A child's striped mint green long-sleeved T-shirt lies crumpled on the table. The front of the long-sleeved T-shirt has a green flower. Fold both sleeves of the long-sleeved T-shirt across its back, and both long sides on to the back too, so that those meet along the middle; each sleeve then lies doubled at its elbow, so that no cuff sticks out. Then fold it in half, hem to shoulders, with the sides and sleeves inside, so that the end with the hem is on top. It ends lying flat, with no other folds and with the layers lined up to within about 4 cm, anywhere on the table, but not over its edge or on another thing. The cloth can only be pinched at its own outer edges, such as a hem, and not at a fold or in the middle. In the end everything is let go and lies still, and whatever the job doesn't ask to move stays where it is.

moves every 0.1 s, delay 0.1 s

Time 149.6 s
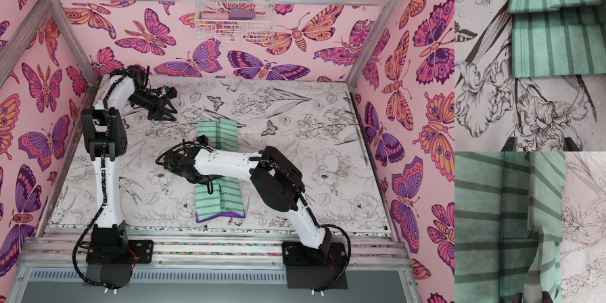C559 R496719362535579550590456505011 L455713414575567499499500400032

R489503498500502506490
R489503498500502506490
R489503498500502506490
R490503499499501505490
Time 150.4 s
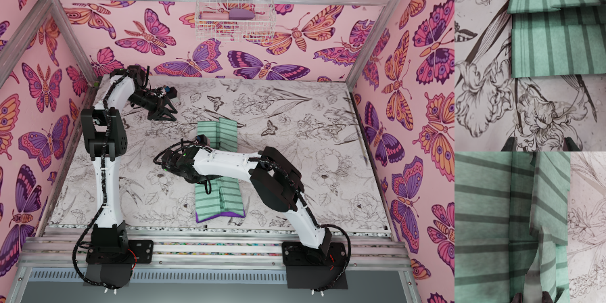C559 R494718363533579551591460503011 L455713414575567499499500400032

R498504498
R498504498
R498504498
R498504498
R498504498
R498504498
R498504498
R498504498
R498504498498499501521
R498504498498499501521
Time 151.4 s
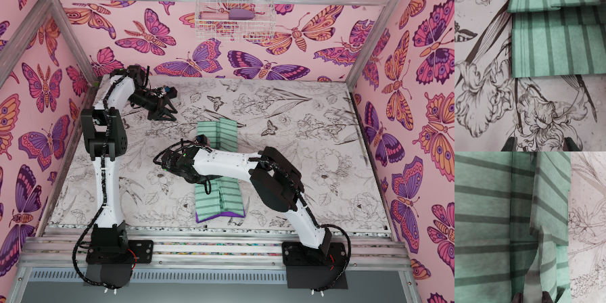C559 R494719362532580551592461503013 L455713414575567499499500400032

R500502499499499500517
R509492502502499495500
R511486504504498494500
R511486504504498494500
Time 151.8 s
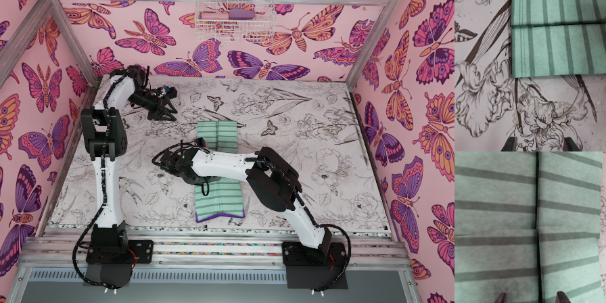C559 R491723361528584546594466503031 L455713414575567499499500400032

R510486505504498495500
R508487504504499496500
R498477503503499506500
R489468502501500516500
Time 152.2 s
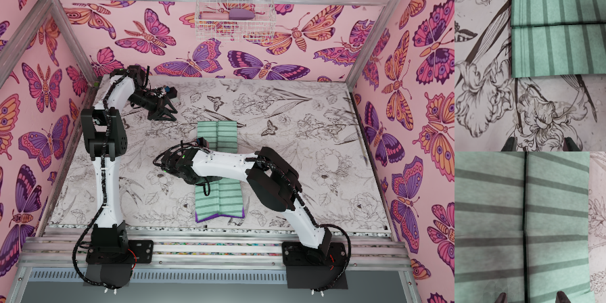C559 R493722361532582548592462504031 L455713414575567499499500400032

R493460505500498524500
R499460508499497528500
R503477517498489522500
R499491529499482517500
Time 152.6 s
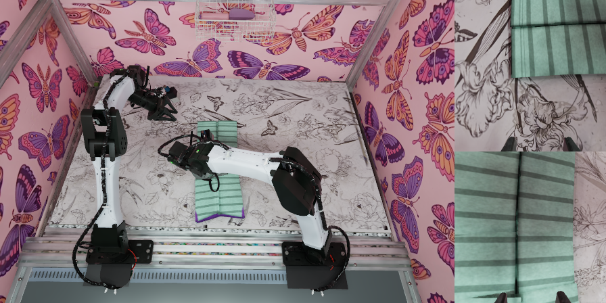C559 R497708362515585551598480506031 L455713414575567499499500400032

R492504535500475513500
R487508537501470511500
R484503538502468512500
R482497540504466514500
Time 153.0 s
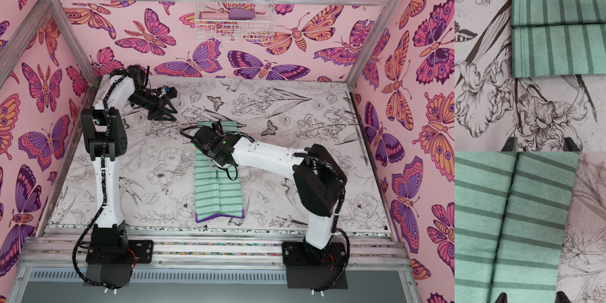C559 R502713372501587549595484526031 L455713414575567499499500400032

R482493541505466515500
R482493541506465515500
R482492540506465515500
R482492539506464515500
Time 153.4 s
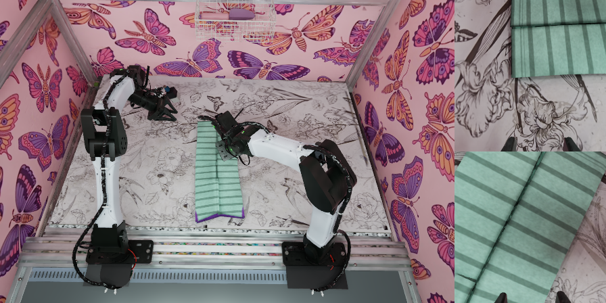C559 R505714383481586547586491550031 L455713414575567499499500400032

R483495538506463514500
R483499538506463513500
R482499539506463514500
R482496540507463514500
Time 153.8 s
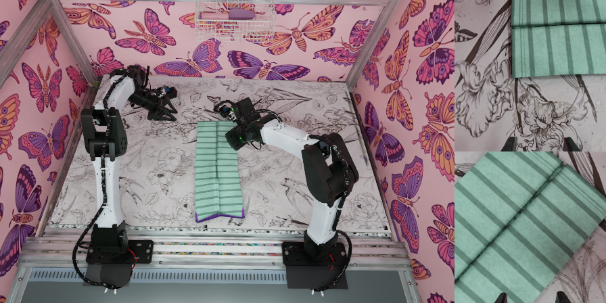C559 R508715393466585541572496569031 L455713414575567499499500400032

R484493539507463515500
R486494537507463514500
R489497533505464514500
R491500529504464513500
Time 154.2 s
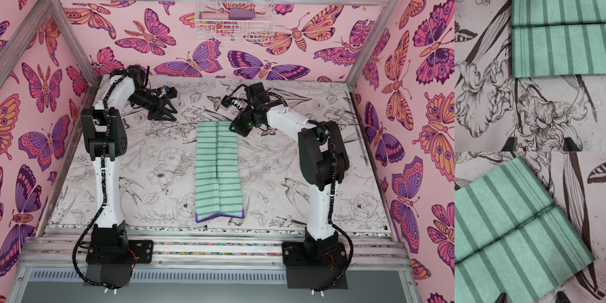C559 R508715408447579531547496588031 L455713414575567499499500400032

R492501523502467512500 L514501506
R493502517501470512500 L528503512500499500500
R494502510500473511500 L537504517
R493502503499479510500 L535507516
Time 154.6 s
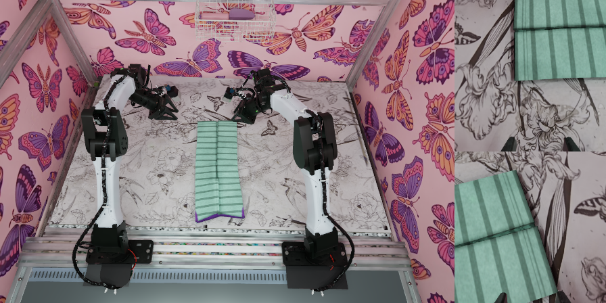C559 R509715418437575519523495597031 L459711416575566501500502400032

R494503502499482510500 L531514515498498501500
R494504501498484510500 L523519513496497501500
R495503505498486510500 L519520514496496501500
R496505504498488509500 L517519514497497501500
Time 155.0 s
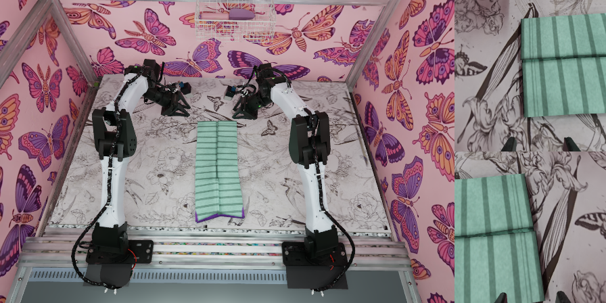C559 R509715420434574512511494599031 L467710418575566501499502400032

R497505501497490509500 L516517512497497501500
R496504499496491509500 L516516510498498501500
R495504500497492509500 L515517508497498501500
R496504501497493509500 L513517508498499501500
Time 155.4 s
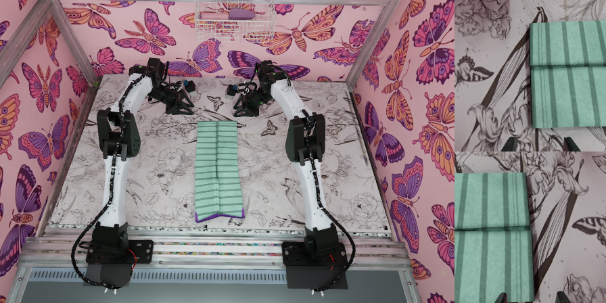C559 R510715423432573507503493600031 L471711420575566501501501400032

R496505500496494509500 L513517508498499502500
R496504501496494509500 L513518507498499502500
R496505499496495508500 L511517506497499502500
R496506496495496508500 L508517505497499501500
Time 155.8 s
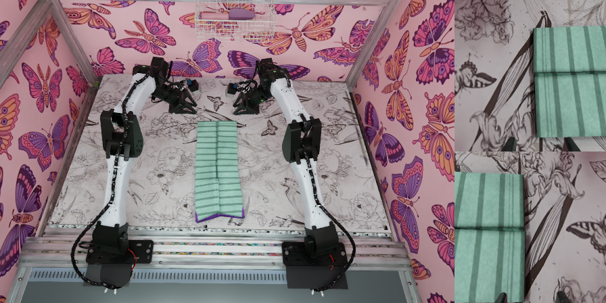C559 R510715425431572506499490600031 L474711422575566502501502400032

R497506492494497508500 L505517504497499501500
R496505495495498508500 L503518501497499501500
R495504498496498508500 L503518501497499501500
R495504499497499508500 L503518501497499501500
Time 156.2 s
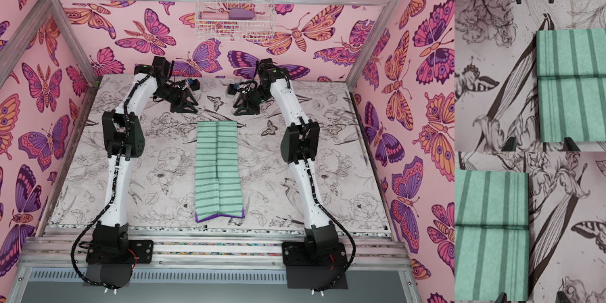C559 R510716424431573503497493600031 L474711422575566502502502400032

R495504500497499508500 L503515502
R496502500498499507500 L503512501
R496500500499499505500 L503508500
R496500500499499503500 L502502500
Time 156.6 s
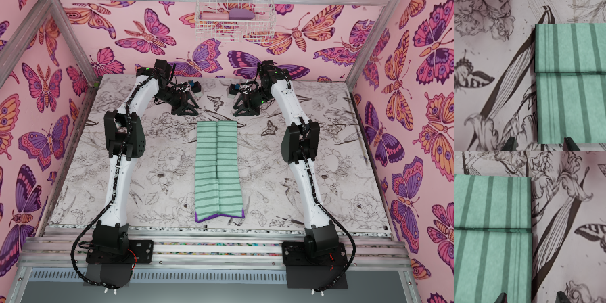C559 R510716423427569501497496600031 L475716423574567501502499400032

R497501500
hold
R499497501
R499494500
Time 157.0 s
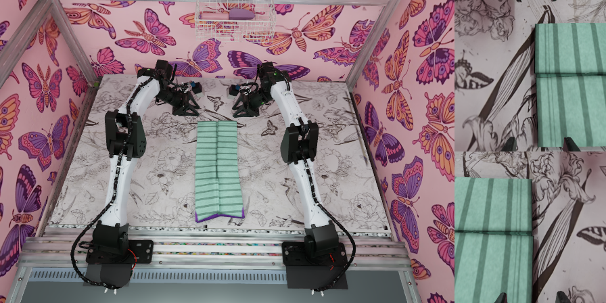C559 R509718423426567500497497600031 L475716423574567501502499400032

R500495500
hold
R501503498
R501503499
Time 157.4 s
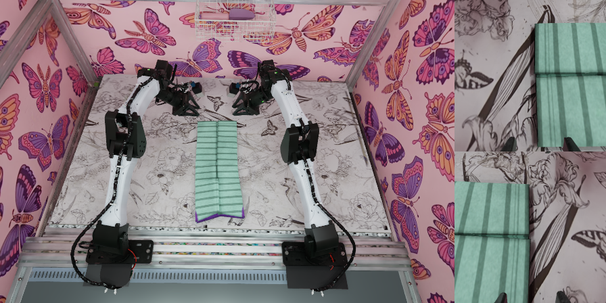C559 R509716424426567501497495600031 L475716423574567501502499400032

R500502500
hold
hold
hold
